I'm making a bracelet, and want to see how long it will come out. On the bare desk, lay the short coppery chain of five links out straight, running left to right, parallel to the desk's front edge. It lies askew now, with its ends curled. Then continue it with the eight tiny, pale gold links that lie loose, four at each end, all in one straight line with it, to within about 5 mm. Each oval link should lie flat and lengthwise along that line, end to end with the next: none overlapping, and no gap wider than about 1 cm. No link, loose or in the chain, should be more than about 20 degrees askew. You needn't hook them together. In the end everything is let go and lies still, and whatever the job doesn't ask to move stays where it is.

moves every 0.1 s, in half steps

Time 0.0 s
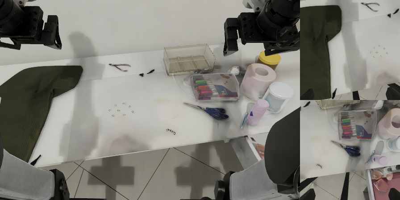C547 R555571351499590543600502499095 L434567355502588548600500497095

R490510500498494500460
R482518497494488500460
R458546494488474499479
R438564491484460497500
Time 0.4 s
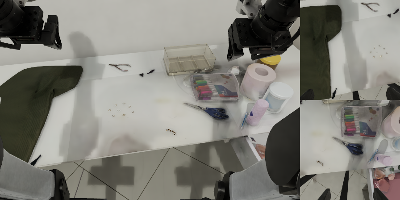C547 R552576350496593538600502506055 L434567355502588548600500497095

R412594488482452495500
R401606485484450495500
R400616487488450493500
R406616494490452492500
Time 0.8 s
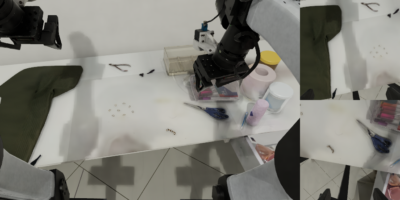C547 R535596345488597520594504534055 L434567355502588548600500497095

R416616502494452490500
R422618506494452490500
R433622511493452488500
R443620511493452488500
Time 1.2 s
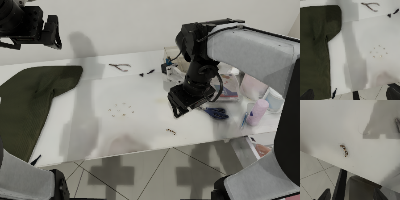C547 R522617343490599508582504557055 L434567355502588548600500497095

R459600514495450486500
R471582513495448486500
R485554513495448486500
R494538506493450484500
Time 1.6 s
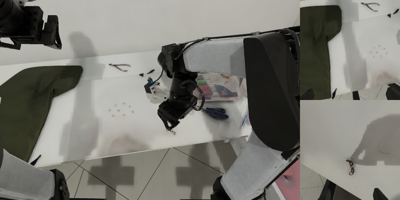C547 R517630344495600501565502576055 L434567355502588548600500497095

R500532502495460486500
R500530502496470490500
R502522504498482494500
R502518500498490496500
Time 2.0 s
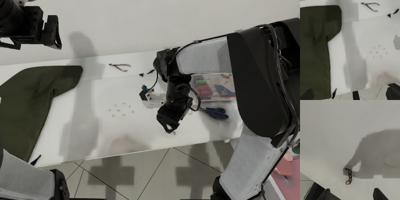C547 R517634346499600501555500584055 L434567355502588548600500497095

R502514494498494496500
R504510490496496496500
R505508488494496496500
R505506488494496498500
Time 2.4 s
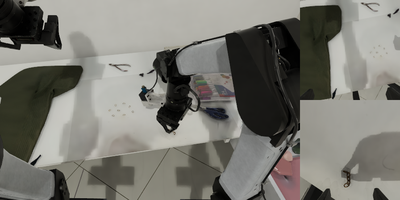C547 R517635346499600502554499584055 L434567355502588548600500497095

R505506488494498498500
R505506488494498498500
R505506488494498498500
R505506488494498498500
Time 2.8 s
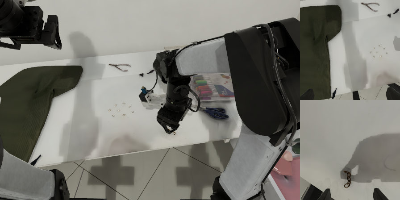C547 R517635346499600501553500585055 L434567355502588548600500497095

R502502490
R502500494
R502500496
hold
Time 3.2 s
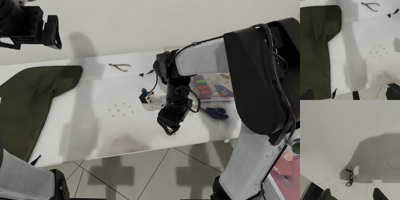C547 R517636345500600499553501585055 L434567355502588548600500497095

hold
hold
R494512506502502500469
R490524510504504500469
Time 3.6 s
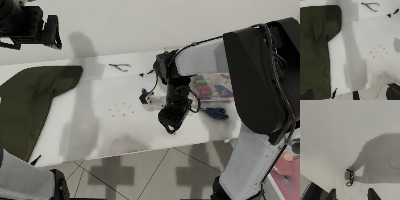C547 R517636344500600498552501585034 L434567355502588548600500497095

R492528510504504500483
R494526508504504500500
R496516510506506502500
R496510510506504502500
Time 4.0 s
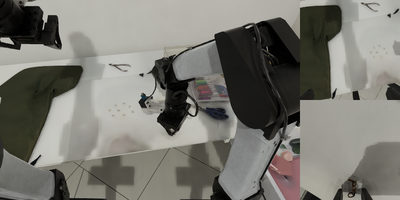C547 R517640344501600497553502585025 L434567355502588548600500497095

R496506508504504502500
R496504508
R496502508
R496502508
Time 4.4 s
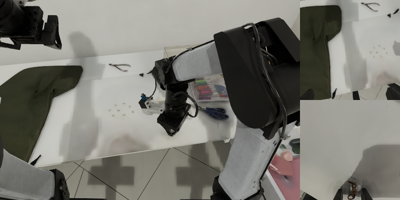C547 R517641344501600498553502585025 L434567355502588548600500497095

R498500508
R498500508
R498500508
R498500506
hold
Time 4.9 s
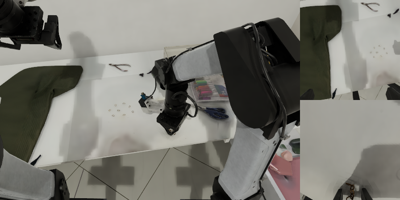C547 R517641345500600499554501584025 L434567355502588548600500497095

hold
hold
R500504500
R500508500
R500504500500500500481
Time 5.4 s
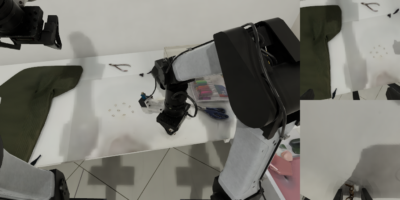C547 R516641345500600499554501584020 L434567355502588548600500497095

R502500498500500500481
R502500496500500498491
hold
R502506498500500494500
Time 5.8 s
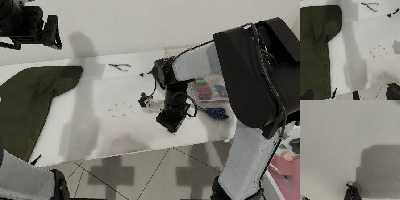C547 R516641345500600499554501584004 L434567355502588548600500497095

R502512498499500488500
R502510498499500482500
R502510500497500478500
R502510496497500480500
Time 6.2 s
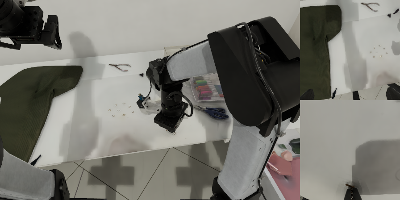C547 R516641345508600499554496584004 L434567355502588548600500497095

R504510496497500482500
R504512496497500488500
R504512498496502492500
R502512496492472496500
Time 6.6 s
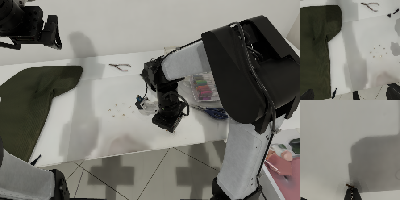C547 R516641345512599499553494585004 L434567355502588548600500497095

R502512496490440496500
R502512498486410497500
R502512498484390497500
R502512496482384497500
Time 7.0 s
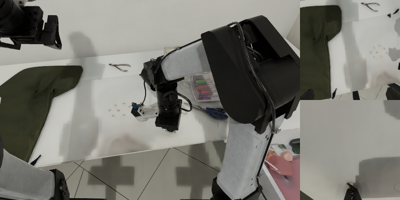C547 R516641346512599500519498598004 L434567355502588548600500497095

R504512494480384497500
R504512494484414495500
R504512492488444495500
R504510490492470504500
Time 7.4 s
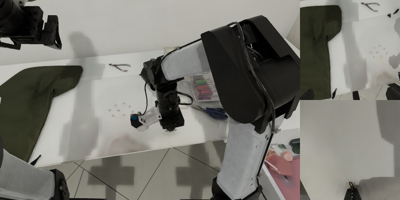C547 R516641346513599501481501598004 L434567355502588548600500497095

R504510490494482510500
R504510490497488516500
R503510488499492524500
R503510488499494526500
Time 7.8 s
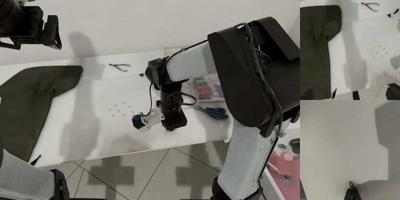C547 R516641346505600503477499597004 L434567355502588548600500497095

R503510488499494528500
R503510488497494526500
R503510488497494524500
R503510488497494518500
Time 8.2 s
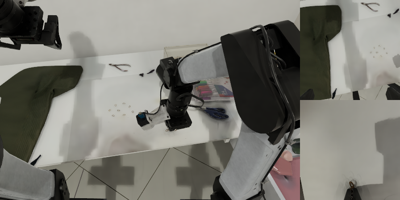C547 R516641346492600504477494597004 L434567355502588548600500497095

R503510488497494514500
R503510488498494510500
R503510488498496506500
R503510486492524504500
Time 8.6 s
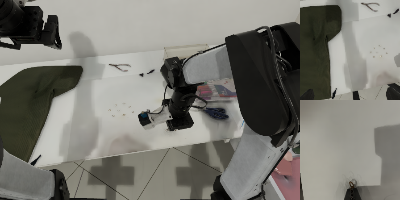C547 R516640346488599504477493597004 L434567355502588548600500497095

R505510486488554505500
R505510486484584505500
R503510486482602507500
R503510484480608507500
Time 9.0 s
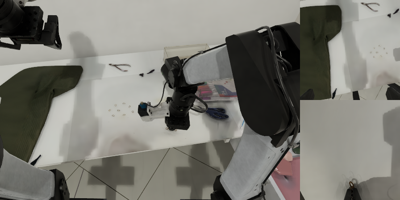C547 R516640347488599505513496599004 L434567355502588548600500497095

R503510484480610507500
R501510482484580505500
R501510482486550505500
R497490482490522504500
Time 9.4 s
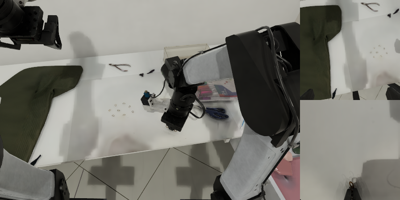C547 R516641347488599506548500588004 L434567355502588548600500497095

R493470482490506502500
R456450490490484498500
R422430502492466496500
R381440516498450494500
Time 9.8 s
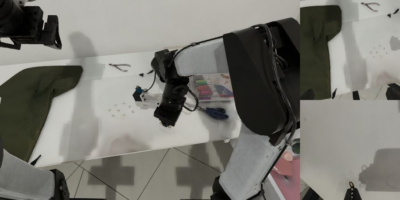C547 R508634348489599503541502591004 L434567355502588548600500497095

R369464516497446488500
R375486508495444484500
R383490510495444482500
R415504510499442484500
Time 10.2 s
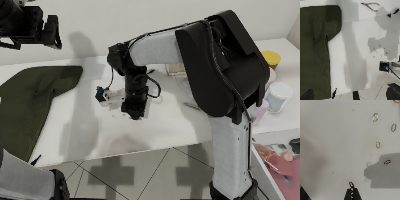C547 R484632352494600500512501599004 L434567355502588548600500497095

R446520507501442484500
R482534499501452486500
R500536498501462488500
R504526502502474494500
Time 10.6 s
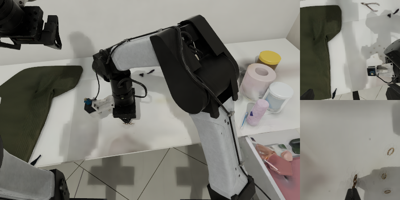C547 R480637352500600499491501600002 L434567355502588548600500497095

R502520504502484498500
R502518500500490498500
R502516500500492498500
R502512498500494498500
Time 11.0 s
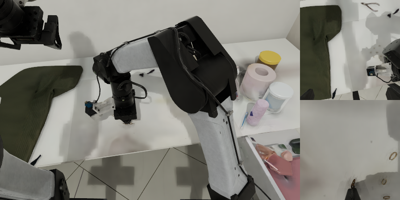C547 R480639353500600500488500599002 L434567355502588548600500497095

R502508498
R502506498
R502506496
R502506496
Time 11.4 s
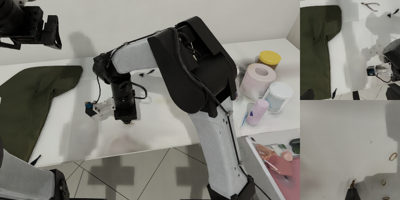C547 R480639353500600501487499599002 L434567355502588548600500497095

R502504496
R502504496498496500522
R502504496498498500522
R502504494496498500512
